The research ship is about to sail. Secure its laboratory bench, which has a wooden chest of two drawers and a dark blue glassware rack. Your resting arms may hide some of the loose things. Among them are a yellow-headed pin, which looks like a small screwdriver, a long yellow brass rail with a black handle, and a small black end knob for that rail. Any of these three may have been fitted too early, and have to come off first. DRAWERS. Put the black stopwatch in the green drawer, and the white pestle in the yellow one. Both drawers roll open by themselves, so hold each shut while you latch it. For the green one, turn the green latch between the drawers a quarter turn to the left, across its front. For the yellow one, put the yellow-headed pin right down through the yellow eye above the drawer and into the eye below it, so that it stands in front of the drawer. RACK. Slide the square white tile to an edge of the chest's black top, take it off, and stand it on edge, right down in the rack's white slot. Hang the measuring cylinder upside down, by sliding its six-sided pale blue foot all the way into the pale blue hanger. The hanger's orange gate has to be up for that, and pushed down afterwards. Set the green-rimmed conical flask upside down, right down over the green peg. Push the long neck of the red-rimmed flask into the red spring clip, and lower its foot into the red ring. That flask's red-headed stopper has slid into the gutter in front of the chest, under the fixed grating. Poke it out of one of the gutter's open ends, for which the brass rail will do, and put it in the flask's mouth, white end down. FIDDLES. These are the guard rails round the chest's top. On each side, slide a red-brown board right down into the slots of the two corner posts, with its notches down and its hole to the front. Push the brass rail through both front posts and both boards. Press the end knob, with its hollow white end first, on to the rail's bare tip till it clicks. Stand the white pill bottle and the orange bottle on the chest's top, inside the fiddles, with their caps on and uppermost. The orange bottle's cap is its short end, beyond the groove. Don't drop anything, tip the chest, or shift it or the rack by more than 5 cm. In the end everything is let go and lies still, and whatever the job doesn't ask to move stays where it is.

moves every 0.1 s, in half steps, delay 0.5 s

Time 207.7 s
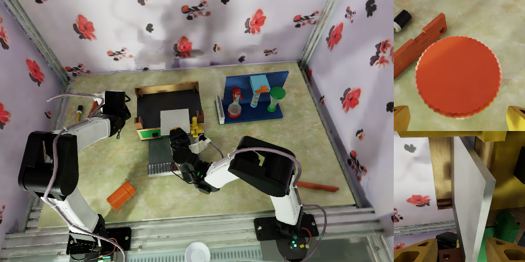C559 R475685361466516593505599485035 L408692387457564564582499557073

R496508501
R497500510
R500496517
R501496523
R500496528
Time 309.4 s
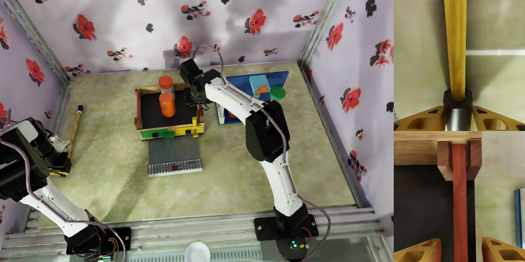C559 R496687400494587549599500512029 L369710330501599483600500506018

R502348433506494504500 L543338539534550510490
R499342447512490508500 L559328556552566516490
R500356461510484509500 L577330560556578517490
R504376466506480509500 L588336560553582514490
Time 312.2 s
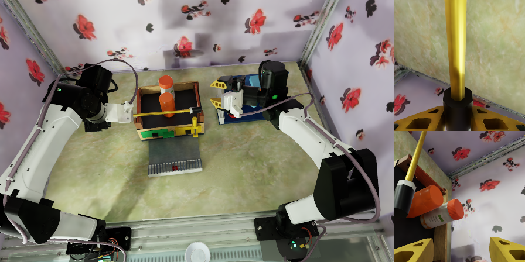C559 R507644369405517528498411546041 L420654355475587543511546412018

R490490480507494502500 L499504498
R493490481505496502500 L499506498
R493490481505496502500 L499506498
R492490480505496502500 L499506498
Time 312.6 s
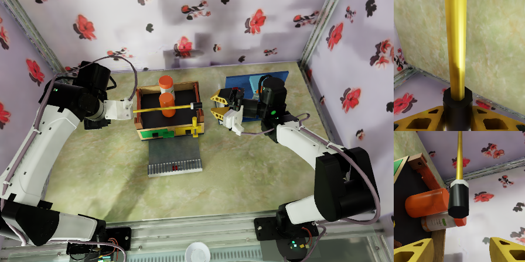C559 R506650365404511524496405530041 L421650356477585547511551415018

R493490481505496502500 L499504498
R496490484 L499504498
R500486489 L499504498
R501484491 L499504498
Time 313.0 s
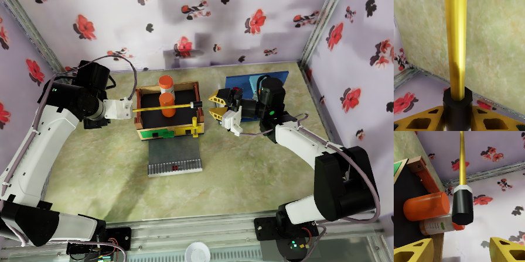C559 R505649365403511523496404528041 L421650357477585548511551415018

R500486494 L499504498
R500492496 L499504498
L499504498
L499504498
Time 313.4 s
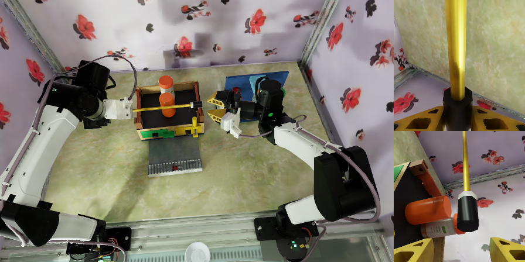C559 R504650364403510522496404528041 L421650357477585548511551415018

L499504498
L499504498
L499504498
L499504498
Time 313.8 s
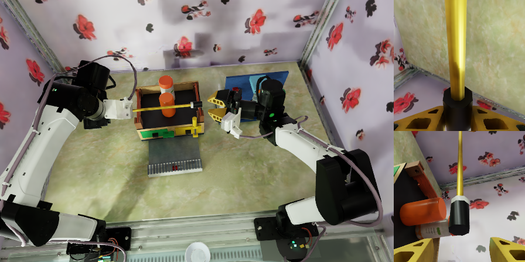C559 R505648363403509522497403525041 L421650357477585548511551415018

hold
hold
hold
L499504498
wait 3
R497498503500502500500
R492496507501504502500
R482498509500506504500
R474498510500508506500
R470504516500508504500
R470510522499510503500
R473514530498510501500
R474516532498512501500
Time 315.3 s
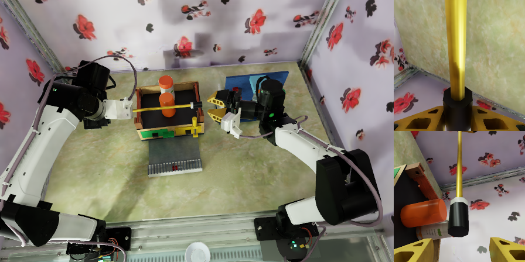C559 R504648362403509521497403526041 L421650356477585548511551415018

R480512531500512500500
R483506533502512499500
R483504533502510499500
R481504533502510499500
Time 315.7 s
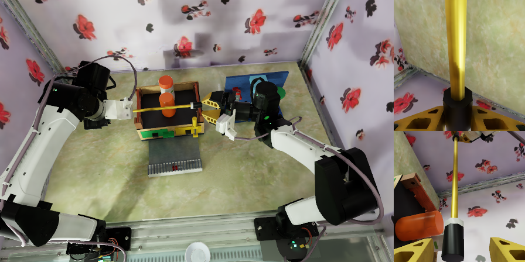C559 R499647360402506519499403526041 L421650356477585548511551415018

R480500531503508501500
R482494531504508500500
R486490531505508502500
R491490532507510502500
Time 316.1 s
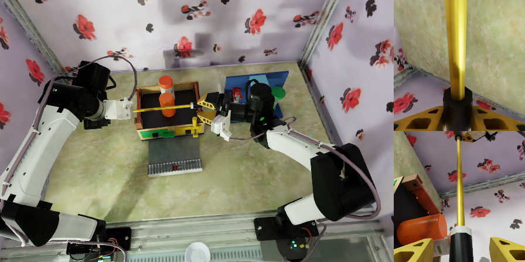C559 R496649360402507520499404528041 L421650356477585548511551415018

R493492531504510500500
R495494530504510500500
R494494528504508500500
R494494524504508500500
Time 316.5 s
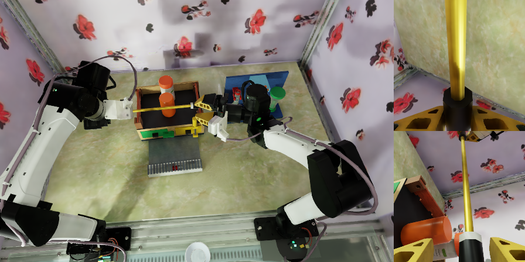C559 R494650360402508519498404529041 L421650356477585547511551415018

R498496516504504500500
R498496507
R500498504
hold
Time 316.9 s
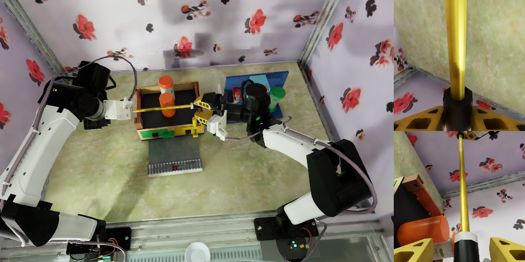C559 R494650362402507521499404528041 L421650356477585547511551415018

hold
hold
R502500499500500500474
R502500499500500500474
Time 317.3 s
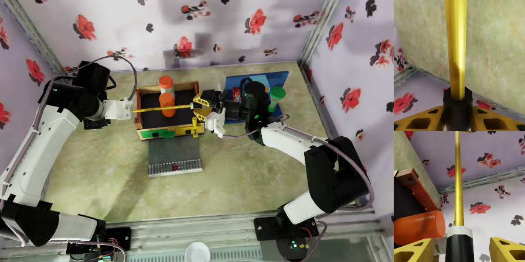C559 R493649364403507523499404527041 L421650356477585547511551415018

R502500499500500500486
hold
hold
hold
